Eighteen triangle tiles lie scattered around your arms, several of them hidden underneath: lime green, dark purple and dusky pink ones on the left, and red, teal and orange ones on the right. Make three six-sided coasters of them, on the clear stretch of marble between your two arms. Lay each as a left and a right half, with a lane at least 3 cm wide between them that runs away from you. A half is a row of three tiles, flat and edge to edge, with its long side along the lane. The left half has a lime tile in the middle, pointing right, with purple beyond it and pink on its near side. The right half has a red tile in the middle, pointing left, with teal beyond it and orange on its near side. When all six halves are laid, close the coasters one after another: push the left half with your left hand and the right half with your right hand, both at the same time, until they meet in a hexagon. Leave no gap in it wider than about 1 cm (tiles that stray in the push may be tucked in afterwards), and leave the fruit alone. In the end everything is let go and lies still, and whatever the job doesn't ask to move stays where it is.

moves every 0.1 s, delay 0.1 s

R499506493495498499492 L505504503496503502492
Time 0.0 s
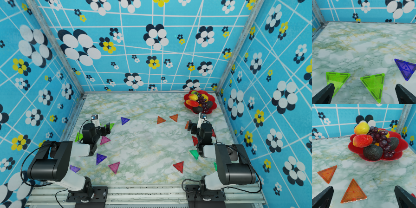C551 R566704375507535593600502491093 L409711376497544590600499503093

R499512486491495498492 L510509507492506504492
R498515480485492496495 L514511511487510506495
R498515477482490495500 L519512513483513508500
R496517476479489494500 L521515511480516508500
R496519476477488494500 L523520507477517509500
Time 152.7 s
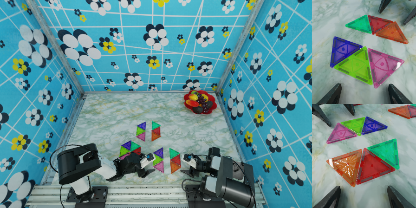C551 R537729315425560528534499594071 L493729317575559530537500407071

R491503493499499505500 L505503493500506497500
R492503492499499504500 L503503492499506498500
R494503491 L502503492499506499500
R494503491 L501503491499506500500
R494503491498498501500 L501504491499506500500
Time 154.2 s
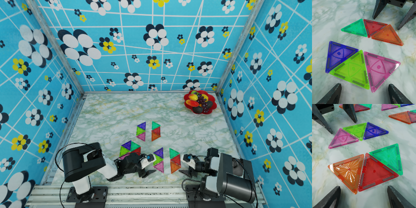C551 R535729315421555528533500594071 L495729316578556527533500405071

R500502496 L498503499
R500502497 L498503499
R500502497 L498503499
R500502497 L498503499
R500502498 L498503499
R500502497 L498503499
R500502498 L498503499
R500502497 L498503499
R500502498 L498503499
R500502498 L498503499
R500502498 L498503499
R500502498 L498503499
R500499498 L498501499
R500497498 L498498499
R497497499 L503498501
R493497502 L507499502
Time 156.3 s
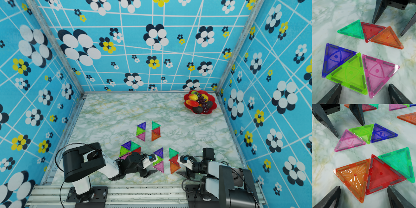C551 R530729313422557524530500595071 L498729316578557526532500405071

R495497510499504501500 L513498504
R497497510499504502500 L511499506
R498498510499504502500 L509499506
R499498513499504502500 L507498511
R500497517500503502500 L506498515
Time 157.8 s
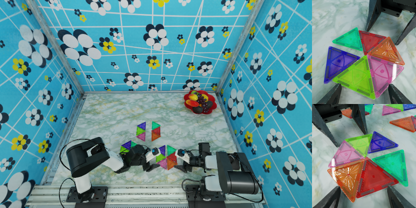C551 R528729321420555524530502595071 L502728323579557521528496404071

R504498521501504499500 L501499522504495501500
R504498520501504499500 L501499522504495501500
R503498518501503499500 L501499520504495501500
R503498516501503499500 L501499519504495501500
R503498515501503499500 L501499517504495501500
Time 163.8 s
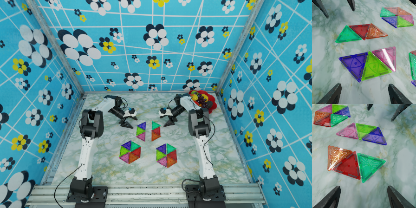C551 R509723383427562472468504595071 L463723380576557469470489405071

R491503499500500509500 L507503505510503494500
R490504501501501509500 L507506506510502495500
R490499506502502509500 L507503509510501495500
R490499506502502509500 L508500512512501494500
R490499506502503509500 L508499513512501494500
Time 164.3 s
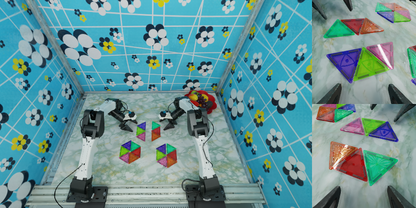C551 R509727380427562470466505594071 L462727378576557467469487406071

R491497506501503509500 L508497512511501495500
R491496506501503509500 L508499512511501496500
R492498505502503507500 L508501510511501497500
R492498505501503507500 L507502510511501497500
R493501505501502505500 L506504510511502499500
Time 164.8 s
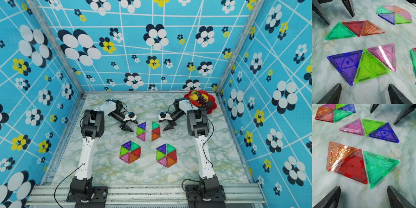C551 R508729379424558471466503594071 L463727377579553469470489405071

R494504505501502504500 L504507510511502501500
R494505505501502504500 L504508510511503501500
R495504505501502504500 L504508510511503502500
R496504505 L503508510511503503500
R496504504 L503508510511503503500
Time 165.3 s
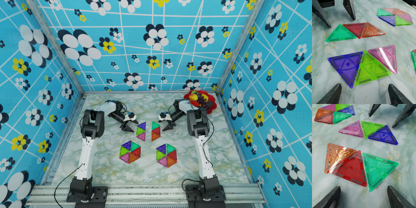C551 R507729380423557471467502594071 L464727377580551469470490405071

R497504504 L503508510511503503500
R497504504 L503508510511503503500
R498504504 L503508510511503503500
R498504504 L503508510511503503500
R498504504 L502508509511503503500
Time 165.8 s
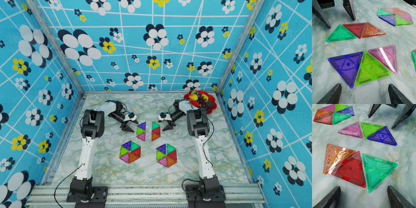C551 R506729380422556472467501594071 L464728377580551469470491405071

R499504503 L502507509510502503500
R500503501 L502507509510502503500
R500503501 L502507509510502503500
R500503500 L502507509509502503500
R500503500 L502507509509502503500
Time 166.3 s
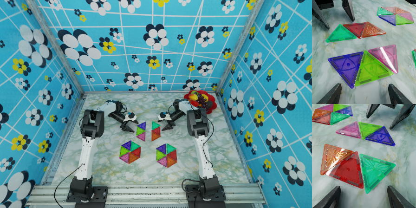C551 R506729381422556473468500595071 L464728377580552470470492405071

R501503500 L502507509509502503500
R501503500 L502507509509502503500
R501503500 L502507509509502503500
R501503500 L502507509509502503500
R501503499 L502507509509502503500
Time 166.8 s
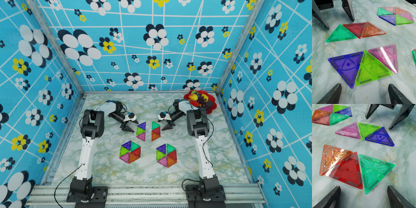C551 R506729381421555473468500595071 L464728377580552470470492405071

R502503499 L502507509509502503500
R502503499 L502507509509502503500
R502503499 L504504509509502503500
R502503499 L506500508509502503500
R502503499 L505503508509502503500
R502503499 L505506508508502503500
R502503499 L504509508508502503500
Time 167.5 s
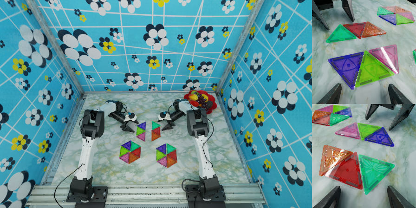C551 R506729381421555473468500595071 L464728378580552470469493405071

R502503499 L504509508508502503500
R502503499 L504509508508502503500
R502503499 L504509508508502503500
R502503499 L503509507507502503500
R502503499 L503509507507502503500
R502503499 L503509507507502503500
R502503499 L503509507507502503500
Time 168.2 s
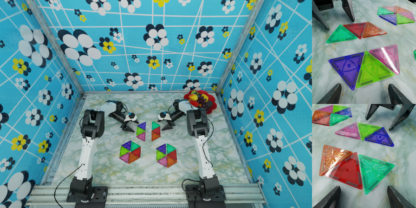C551 R506729381421555473468500595071 L465728378580552471469494405071

R502503499 L502509507507502503500
R502503499 L502509506507502503500
R502503499 L502508506506502503500
R502503499 L501508506506502503500
R502503499 L501508506506502503500
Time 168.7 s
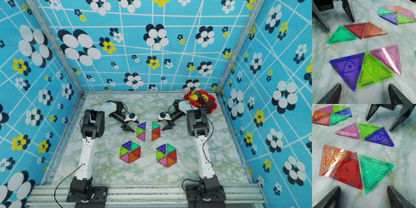C551 R505729381421555473468500595071 L465728378580552471469494405071

R502503499 L501508506506502503500
R502503499 L501508506506502503500
R502503499 L501508506506502503500
R502503499 L501508506506502503500
R502503499 L501508506506502503500
R502503499 L501508506506502503500
R502501499 L501504506506502503500
R502498499 L501500506506502503500
R498498494 L504501503506502503500
R495498489 L507501500506502503500
R491499489 L510501499506501503500
R489498489500499497500 L513501499505501503500
R487498491500498496500 L514500500504501503500
R486498491500498496500 L514500502504501502500
R488498491500498496500 L512500502503501502500
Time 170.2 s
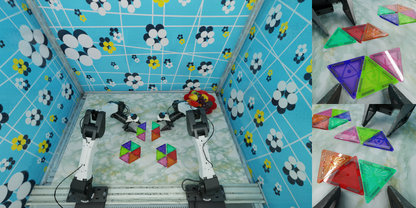C551 R502729380419552474470500595071 L469728377579554471468496405071

R491498491500498496500 L510500502503500502500
R494497491500498496500 L507499500503500502500
R495497489500498495500 L506499499503500502500
R496496487500498495500 L505498497503501502500
R497496485500498496500 L504497495503501502500
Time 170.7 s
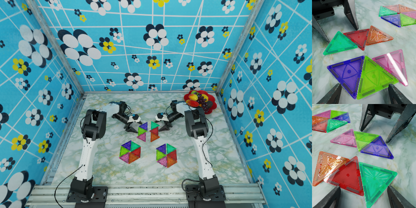C551 R500729379419553475470500595071 L471728376579554472469497405071

R498496482500497496500 L503497493502501502500
R499496481500497496500 L503497491
R500496480500497496500 L502497490
R500496480500498496500 L502497490
R500496480500498496500 L501497490
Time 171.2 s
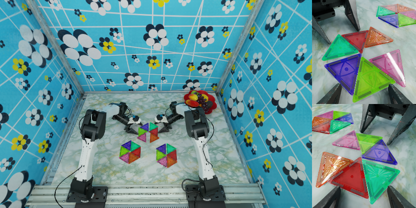C551 R499729375419552474470500595071 L471728373579555472468498405071

R500496480500498496500 L501497490
R500496480500498496500 L501497489
R501496480500498496500 L501497489
R501495480500497496500 L501497490
R501496481500497496500 L501497491
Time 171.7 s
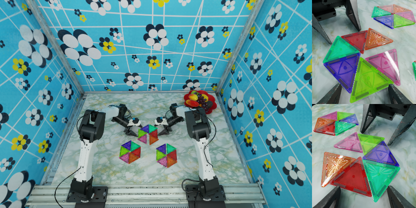C551 R499729371419552475470500595071 L471728369579555472468498405071

R501496483500497495500 L501497493
R501496483500498496500 L501497493
R501495482500498496500 L502497492
R501495484500498496500 L502497493
R501495485500497496500 L502497493
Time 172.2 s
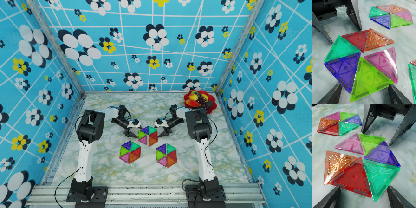C551 R499729367419553475470500595071 L471728367579555472468498405071

R501495485500498496500 L501497494
R501495486500498496500 L501497494
R501495487500497496500 L501497496
R501495489500497496500 L501497497
R501495490500497496500 L501497497
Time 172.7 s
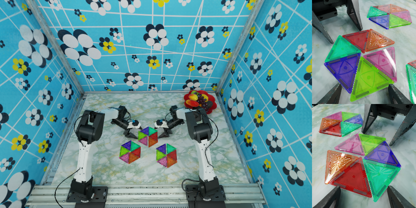C551 R499729366419553475470500595071 L471728366579555473468499405071

R501495490500497496500 L501497497
R501495490500497496500 L501497498
R501495490500497496500 L501497499
R501495490500497496500 L501497500
R501495490500497496500 L501497500
R501495490500497496500 L501497500
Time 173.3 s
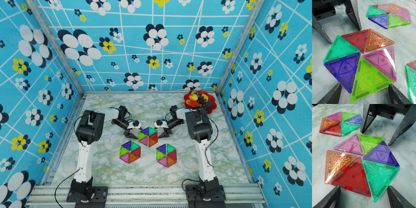C551 R499729366419553475470500595071 L471728365578557472468498405071

R501495490500497496500 L501497500
R501495490500497496500 L500497500
R501495490500497496500 L500497501
R501495490500497496500 L500498501
R501495490500497496500 L500498501
R501495490500497496500 L500498501
R502494495500497496514 L499497501501500499514
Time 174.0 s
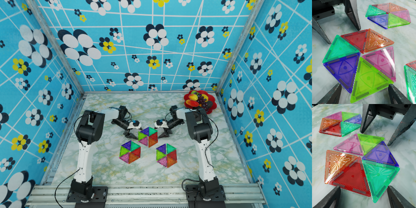C551 R499729366419553475470500595071 L472728365577557472468497405071

R503494501500497496514 L498496502501500499514
R503485503501498496508 L497487504502500498507
R504477505502498498500 L497479507503500498500
R505465503501502499500 L496467509503496498500
R505453503501505500500 L497456512505493498500
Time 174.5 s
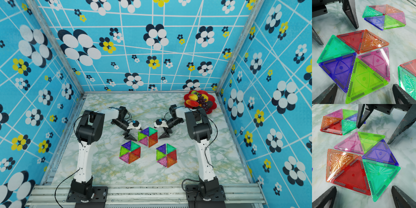C551 R500729366422557472469503595084 L471727362576557469467492406084

R507436503502511502500 L496443514506488497500
R508420503503515503500 L493438513505485497500
R504426505505512505500 L494455514504487497500
R512437501507511506500 L486469508504487497500
R522453490505511506500 L478481499503488497500
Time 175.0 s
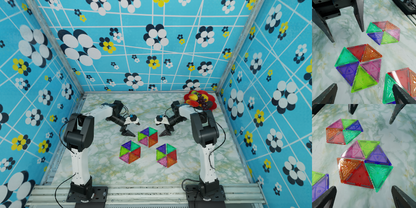C551 R502715366422560481481505598084 L469708362579558480479495402084

R530459480504512506500 L470482492503487497500
R532460481507512506500 L468482494507487497500
R531462483510511507500 L469485495509487497500
R531468481510510507500 L469492493508488497500
R522472487509507506500 L477494500508491497500
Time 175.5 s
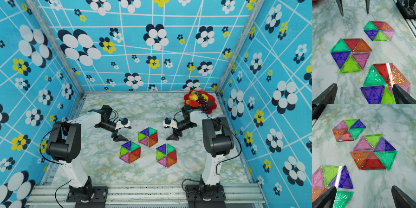C551 R516712354421560492497510600084 L456706351581558491495491401084

R522474488510506506500 L476495500508491497500
R524474486510506506500 L473495498509491497500
R531475480510508506500 L468495492509490498500
R524475485510506506500 L475493498509493498500
R523475484511506505500 L475493497510492498500
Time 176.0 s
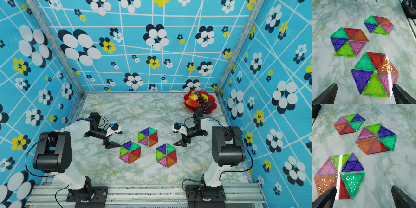C551 R529712347421561503511510599084 L445707344581558502509491401084

R522476484510506505500 L473494495509491498500
R522477481509507505500 L471495492508490498500
R521476485509508505500 L475493496508491498500
R515477487509507505500 L480493498507492499500
R511478489509506504500 L484494499506493499500
